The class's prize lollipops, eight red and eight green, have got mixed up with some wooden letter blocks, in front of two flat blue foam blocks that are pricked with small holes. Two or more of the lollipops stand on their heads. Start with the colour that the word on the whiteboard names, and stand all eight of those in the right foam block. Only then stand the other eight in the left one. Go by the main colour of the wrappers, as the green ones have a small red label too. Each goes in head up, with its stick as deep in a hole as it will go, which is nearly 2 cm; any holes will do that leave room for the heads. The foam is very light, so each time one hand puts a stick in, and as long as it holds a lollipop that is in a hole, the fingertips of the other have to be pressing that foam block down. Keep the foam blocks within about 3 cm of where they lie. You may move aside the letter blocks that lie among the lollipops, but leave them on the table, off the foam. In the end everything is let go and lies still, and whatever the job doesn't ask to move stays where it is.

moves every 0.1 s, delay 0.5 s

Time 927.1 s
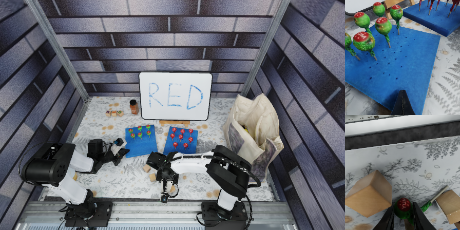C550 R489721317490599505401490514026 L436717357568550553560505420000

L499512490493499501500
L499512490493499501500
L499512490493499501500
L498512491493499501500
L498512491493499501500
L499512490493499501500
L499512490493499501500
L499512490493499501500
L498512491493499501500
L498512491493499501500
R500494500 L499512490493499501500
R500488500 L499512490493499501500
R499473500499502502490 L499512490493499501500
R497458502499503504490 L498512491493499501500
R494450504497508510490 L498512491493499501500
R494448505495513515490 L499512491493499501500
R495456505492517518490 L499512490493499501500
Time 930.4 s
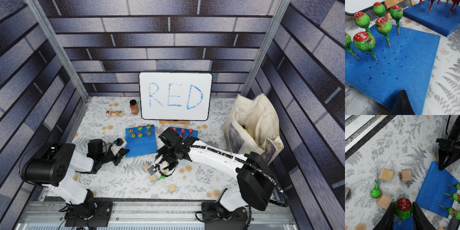C550 R478692329442582501444459572026 L436717357568550553560505420000

R472472533494521528490 L499512490493499501500
R472474535494522528490 L498512491493499501500
R472473536495523528490 L498512491493499501500
R473472538496523528490 L499512491493499501500
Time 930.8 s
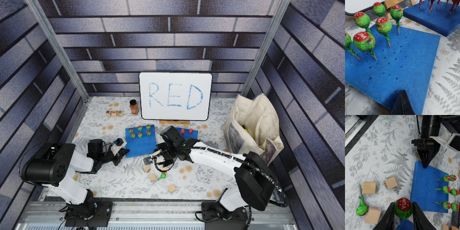C550 R472689335429570509468457585026 L436717357568550553560505420000

R473471538497523529490 L499512490493499501500
R472471537498523529490 L499512490493499501500
R473471536498523529490 L498512491493499501500
R474471538498524530490 L498512491493499501500
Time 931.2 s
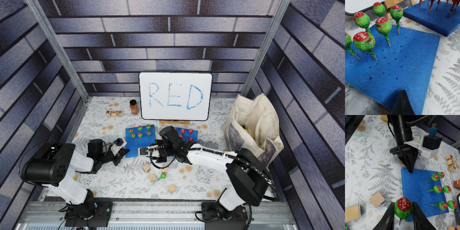C550 R466689342420558518494462592026 L436717357568550553560505420000

R474469540498524530490 L499512490493499501500
R475468540499524530490 L499512490493499501500
R474465539501523530490 L499512490493499501500
R481470532503518527490 L498512491493499501500
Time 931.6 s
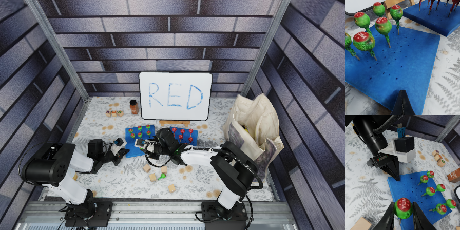C550 R458690350417546532519471594026 L436717357568550553560505420000

R487476526504513523490 L498512491493499501500
R494474520505509519490 L499512491493499501500
R495474515507506516490 L499512490492499501500
R495472513508505514490 L499512490492499501500
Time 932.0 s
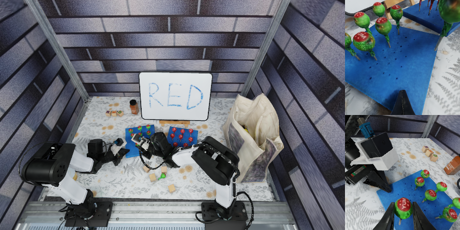C550 R451696358419537546542483589026 L436717357568550553560505420000

R495475511508504513490 L498512491493499501500
R496477510507503512490 L498512491493499501500
R496477509507502511490 L499512490493499501500
R496478508506502511490 L499512490493499501500
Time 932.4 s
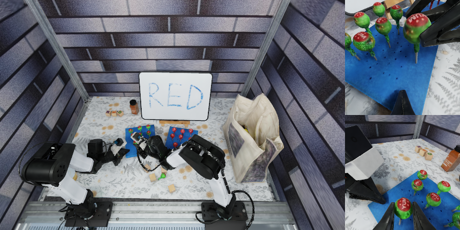C550 R448700363421531553553490584026 L436717357568550553560505420000

R497481508505502510490 L499512490493499501500
R497482507505502509490 L498512491493499501500
R498484507504502508490 L498512491493499501500
R499486506504502507490 L499512490493499501500
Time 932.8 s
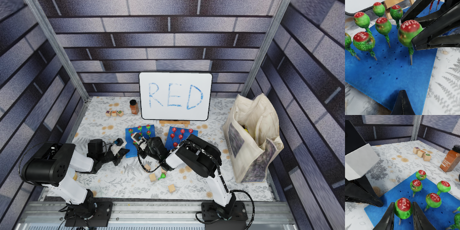C550 R447702364421527555555490583026 L436717357568550553560505420000

R499486506504502506490 L499512490493499501500
R499486506503502506490 L499512490493499501500
R499486506503502506490 L498512491493499501500
R499486506503502506490 L498512491493499501500
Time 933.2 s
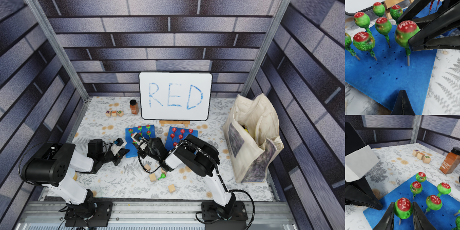C550 R447702364420524556555490583026 L436717357568550553560505420000

R500486506503502505490 L499512490493499501500
R500486506503502505490 L499512490493499501500
R500486505503502505490 L499512490493499501500
R500486505503502505490 L498512491493499501500
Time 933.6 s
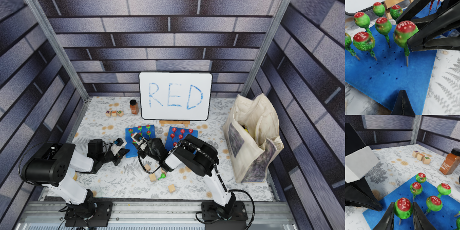C550 R446702365420523556555490583026 L436717357568550553560505420000

R499487504503501504490 L498512491493499501500
R499489503502501503490 L499512490492499501500
R500492502 L499512490493499501500
R501495502 L499512490493499501500
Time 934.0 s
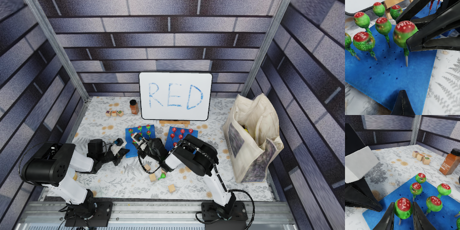C550 R446702365420522556556490583026 L436717357568550553560505420000

R501497501 L498512491493499501500
R500497500 L498512491493499501500
R500497499 L499512490493499501500
R500497500 L499512490493499501500
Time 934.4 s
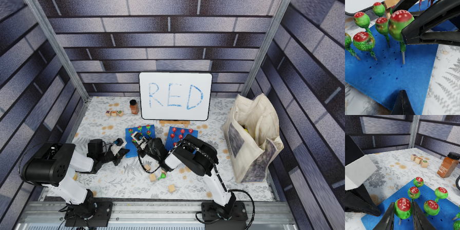C550 R446700366420519558557491582026 L436717357568550553560505420000

R500497500 L499512490493499501500
R500498500 L498512491493499501500
R500498500 L498512491493499501500
R500498500 L499512490493499501500
R500498500 L499512490493499501500
R500498500 L499512490493499501500
R500498500 L498512491492499501500
R499500500 L498512491493499501500
R499502500499500499490 L499512490493499501500
R500505500498500498490 L499512490493499501500
R501507500497500497490 L499512490493499501500
R501509499497500497490 L498512491492499501500
R501508499498500497490 L498512491493499501500
R501506499 L499512491493499501500
R501506499498500498490 L499512490492499501500
R500506499 L499512490493499501500
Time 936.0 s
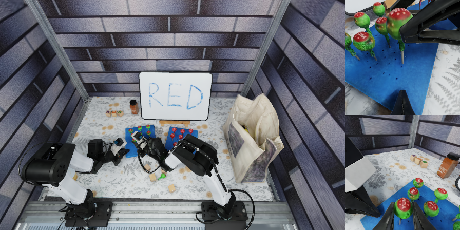C550 R446700366421519558557491582026 L436717357568550553560505420000

R500507500 L498512491493499501500
R499507501500500500490 L498512491493499501500
R499508501 L499512490493499501500
R498510501 L499512490493499501500
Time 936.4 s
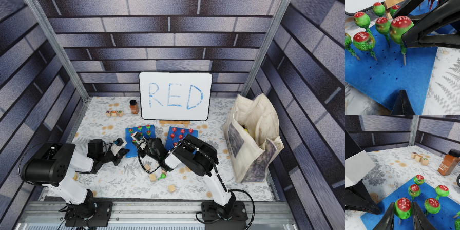C550 R446701366421521557557491582026 L436717357568550553560505420000

R498513501500500501490 L499512490492499501500
R498517502 L498512491492499501500
R498520501500499500490 L498512491493499501500
R498520501 L499512490493499501500
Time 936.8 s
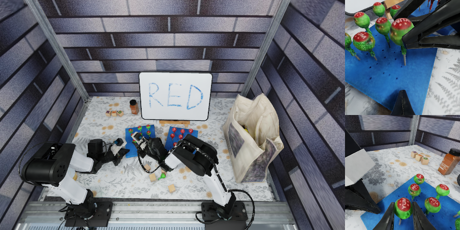C550 R446701366421522557557491582026 L436717357568550553560505420000

R498518500501499500490 L499512490493499501500
R498515500 L499512490493499501500
R500514500 L498512491492499501500
R500515499 L498512491492499501500
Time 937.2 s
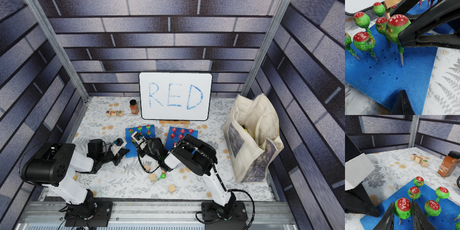C550 R446701366421519558557491582026 L436717357568550553560505420000

R500515499 L499512490493499501500
R500516499 L499512490493499501500
R501516499499500497490 L499512490493499501500
R501515499498500497490 L498512491493499501500
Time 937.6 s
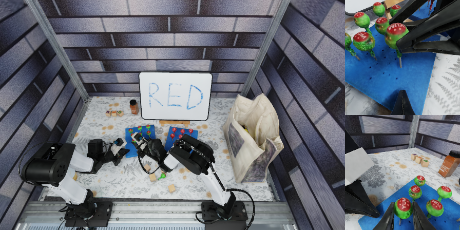C550 R445702366420517558557491582026 L436717357568550553560505420000

R501515499497500496490 L498512490492499501500
R501515499497500495490 L499512490493499501500
R501515499497500495490 L499512490493499501500
R502515499497500495490 L499512490493499501500
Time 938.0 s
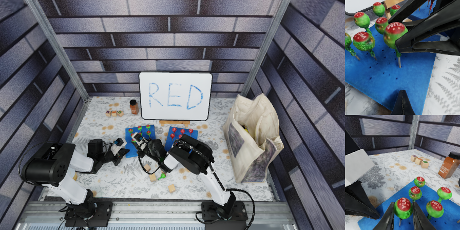C550 R445702366420515558557491581026 L436717357568550553560505420000

R502514499497500495490 L498512490492499501500
R502514498497500495490 L498512491493499501500
R502514498497500495490 L499512491493499501500
R503514498497500496490 L499512490492499501500
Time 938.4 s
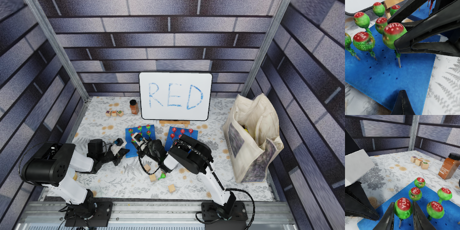C550 R445702367420514558557491581026 L436717357568550553560505420000

R503514498497500496490 L499512490493499501500
R503514498497500496490 L498512491493499501500
R503514498497500496490 L498512491493499501500
R503513498497500496490 L499512490493499501500
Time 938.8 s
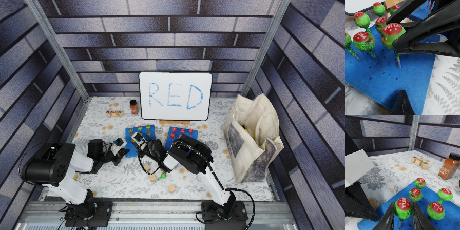C550 R444702367420514558557491582026 L436717357568550553560505420000

R503512498498500496490 L499512490492499501500
R503512498498500496490 L499512490492499501500
R503512498498500496490 L498512491493499501500
R503512498497500497490 L498512491493499501500
R503512498497500497490 L499512490493499501500
R503512498497500497490 L499512490493499501500
R503512498497500497490 L499512490493499501500
R503511498497500497490 L498512491493499501500
R502511498497500497490 L498512491493499501500
R503511498497500497490 L499512490493499501500
R501508499498500497490 L499512490493499501500
R500504500499500498490 L499512490492499501500
R502504499 L498512491493499501500
R503504498 L498512491493499501500
R504504497 L499512490493499501500
R505504496 L499512490493499501500
R505504496 L499512490493499501500
R505504496 L498512491493499501500
R504500498 L498512491493499501500
R501491500502500504490 L498512491493499501500
R501493500503500504490 L499512490493499501500
R501494500503500505490 L499512491493499501500
R500495500503500505490 L499512491493499501500
